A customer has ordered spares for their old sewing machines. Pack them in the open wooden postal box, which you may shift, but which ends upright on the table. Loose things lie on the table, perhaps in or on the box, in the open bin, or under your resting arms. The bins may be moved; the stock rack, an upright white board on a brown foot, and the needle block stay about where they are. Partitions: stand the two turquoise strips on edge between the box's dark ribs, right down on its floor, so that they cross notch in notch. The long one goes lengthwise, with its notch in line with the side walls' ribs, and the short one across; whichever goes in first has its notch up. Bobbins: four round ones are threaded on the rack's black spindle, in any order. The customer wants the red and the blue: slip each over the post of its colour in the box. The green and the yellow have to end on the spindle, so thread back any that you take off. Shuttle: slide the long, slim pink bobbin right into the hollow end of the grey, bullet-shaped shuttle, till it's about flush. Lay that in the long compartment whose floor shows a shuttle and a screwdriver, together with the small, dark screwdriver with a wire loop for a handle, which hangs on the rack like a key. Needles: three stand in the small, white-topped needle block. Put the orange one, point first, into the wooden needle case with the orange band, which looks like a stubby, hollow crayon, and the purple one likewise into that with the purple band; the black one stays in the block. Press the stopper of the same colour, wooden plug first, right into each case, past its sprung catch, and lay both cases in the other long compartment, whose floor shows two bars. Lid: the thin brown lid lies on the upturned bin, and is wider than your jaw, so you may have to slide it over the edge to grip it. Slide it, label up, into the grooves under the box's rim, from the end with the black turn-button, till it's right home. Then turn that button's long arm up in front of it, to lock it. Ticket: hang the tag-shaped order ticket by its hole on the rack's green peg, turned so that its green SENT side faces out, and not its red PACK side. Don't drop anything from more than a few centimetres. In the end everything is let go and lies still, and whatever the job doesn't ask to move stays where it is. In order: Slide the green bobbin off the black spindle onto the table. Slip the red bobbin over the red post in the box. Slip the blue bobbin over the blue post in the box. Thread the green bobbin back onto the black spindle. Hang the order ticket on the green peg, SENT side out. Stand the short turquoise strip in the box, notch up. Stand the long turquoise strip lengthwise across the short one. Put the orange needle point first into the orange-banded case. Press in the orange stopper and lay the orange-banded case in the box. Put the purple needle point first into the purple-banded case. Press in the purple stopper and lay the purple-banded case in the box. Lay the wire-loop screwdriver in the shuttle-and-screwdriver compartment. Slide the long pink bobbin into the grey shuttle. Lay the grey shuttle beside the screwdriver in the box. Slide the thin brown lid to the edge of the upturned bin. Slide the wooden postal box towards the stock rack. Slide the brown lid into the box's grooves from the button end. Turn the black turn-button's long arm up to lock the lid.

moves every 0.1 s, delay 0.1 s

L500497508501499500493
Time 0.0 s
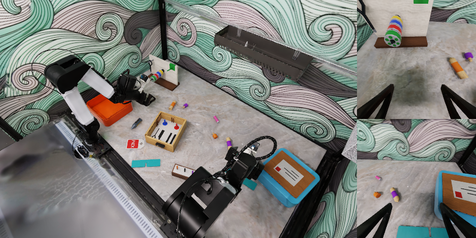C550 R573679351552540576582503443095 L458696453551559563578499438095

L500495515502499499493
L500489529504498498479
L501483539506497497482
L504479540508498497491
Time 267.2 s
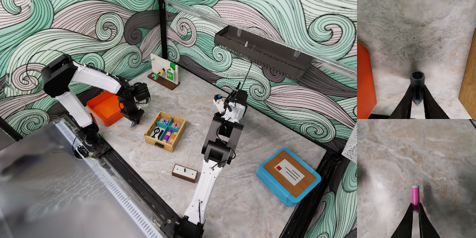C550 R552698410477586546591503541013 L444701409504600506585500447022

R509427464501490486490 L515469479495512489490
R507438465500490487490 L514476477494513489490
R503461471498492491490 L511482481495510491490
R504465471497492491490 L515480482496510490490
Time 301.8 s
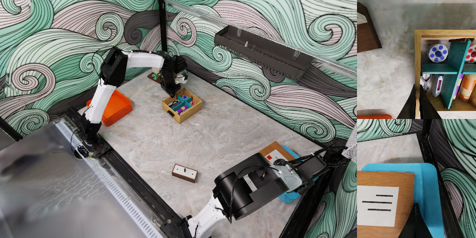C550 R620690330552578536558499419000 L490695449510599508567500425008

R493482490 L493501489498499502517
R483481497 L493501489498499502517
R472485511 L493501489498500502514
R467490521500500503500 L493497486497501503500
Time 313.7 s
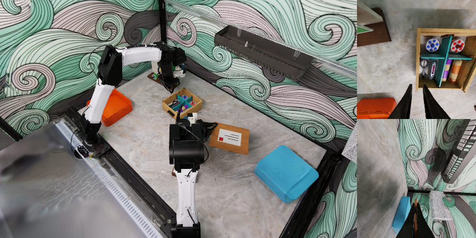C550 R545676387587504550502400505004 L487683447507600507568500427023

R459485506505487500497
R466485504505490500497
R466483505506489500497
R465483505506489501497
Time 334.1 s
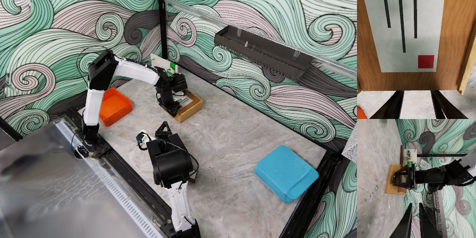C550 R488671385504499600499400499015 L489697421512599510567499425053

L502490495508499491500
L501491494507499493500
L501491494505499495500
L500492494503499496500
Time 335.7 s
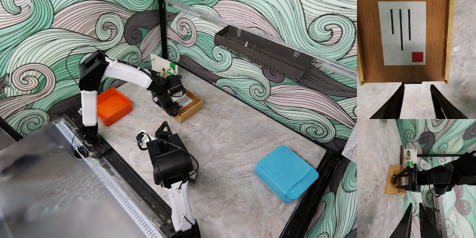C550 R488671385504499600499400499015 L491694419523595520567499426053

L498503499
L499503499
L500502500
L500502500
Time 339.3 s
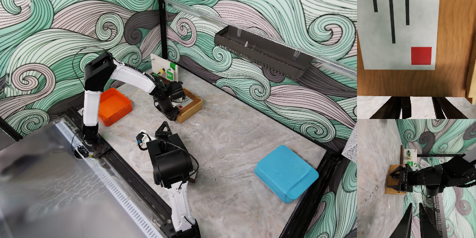C550 R488671385504499600499400499015 L490702418519596519569501427053

L507495500
L506496501
L504497501
L503498501
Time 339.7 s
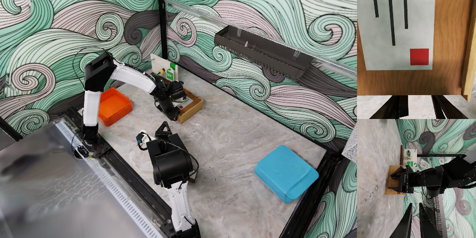C550 R488671385504499600499400499015 L491702418520596519569500427053

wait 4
L496499503
L492499505500498500500
L488495505
L484491504
L480481500
L477471497
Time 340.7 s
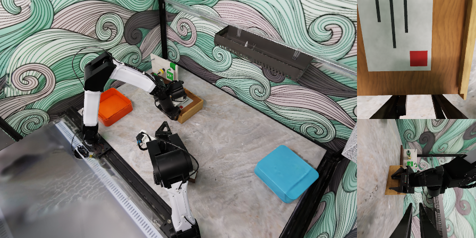C550 R488671385504499600499400499015 L492700418522596519569499428053

L475465495
L473465494499499504500
L475472494499499505500
L479476495499499505500
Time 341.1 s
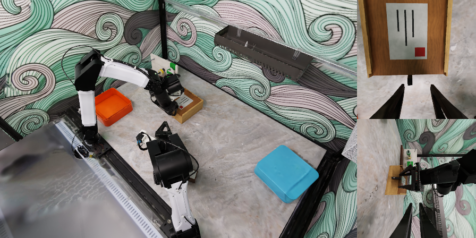C550 R488671385504499600499400499015 L489689417525595520569497428053

L481485497499499505500
L483492498499499505500
L484496499500499504500
L485496499500499503500
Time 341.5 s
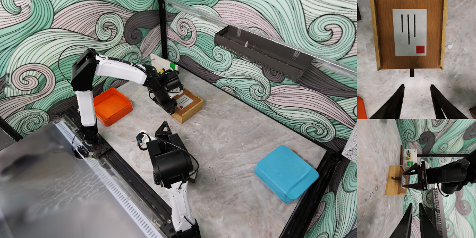C550 R488671385504499600499400499015 L488686417524595520569498428053

L486496500500499503500
L486496500500499503500
L488497499
L490500499
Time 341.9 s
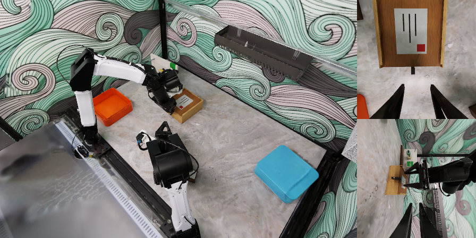C550 R488671385504499600499400499015 L487684416523595520569498428053

L493503500
L495504500
L496504501
L498502501
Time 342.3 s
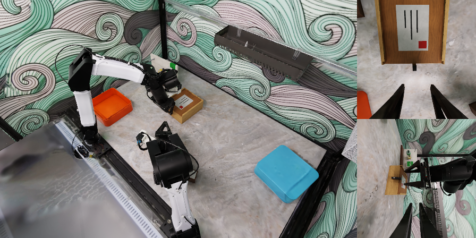C550 R488671385504499600499400499015 L485685416521596519569499428053

L499501501
hold
hold
hold
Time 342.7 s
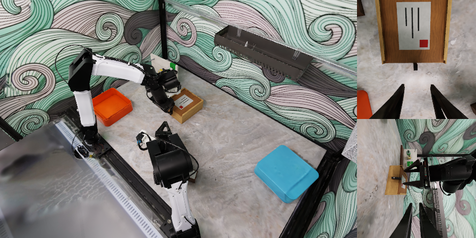C550 R488671385504499600499400499015 L485685416521596520569500428053

hold
hold
hold
hold
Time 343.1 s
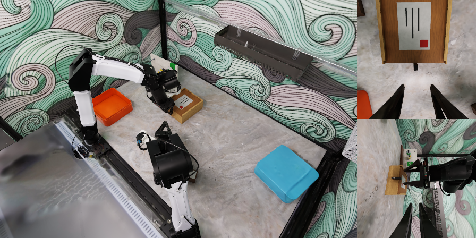C550 R488671385504499600499400499015 L485685416521596520569500428053

hold
hold
hold
hold
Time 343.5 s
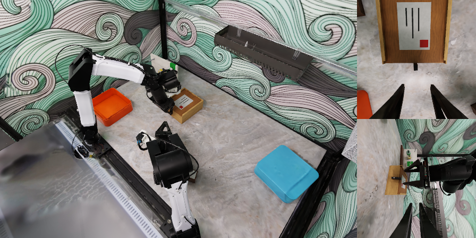C550 R488671385504499600499400499015 L485685416521596520569500428053

hold
hold
hold
hold
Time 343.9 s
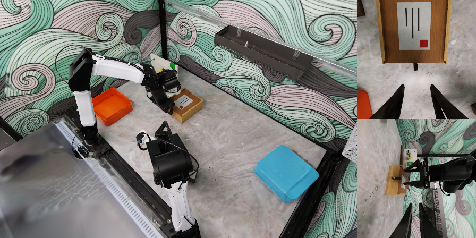C550 R488671385504499600499400499015 L485685416521596520569500428053

done
